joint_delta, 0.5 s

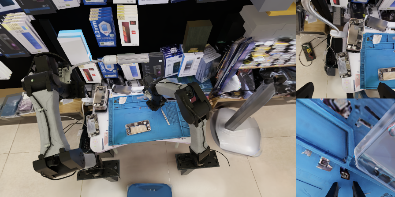R joints 29 113 75 -49 1 -5, 315 -75 16, 3 2 -100, 55 -83 0, 22. L joints 13 78 98 -84 7 10, 277 296 302, 44 -1 -90, 2 -100 3, 92. Camera -151 -7 920, 51 -3 -86, -9 -100 -2

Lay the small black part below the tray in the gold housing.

R500519535496496489495
